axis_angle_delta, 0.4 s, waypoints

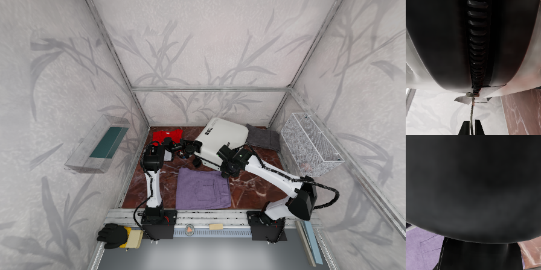R 219 -90 166, 23 8 -97, -40 -90 -17, 44. L 469 134 108, 37 -93 -3, -1 3 -100, 3. Camera -113 46 892, 64 1 -77, 1 -100 -1

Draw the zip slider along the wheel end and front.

right position: 0.6 -0.2 -0.7; rotation: 0.07 0.01 -1.00 5.8; gripper: 0.0
left position: -1.8 1.1 0.1; rotation: 0.46 -0.67 -0.58 1.6; gripper: 0.0
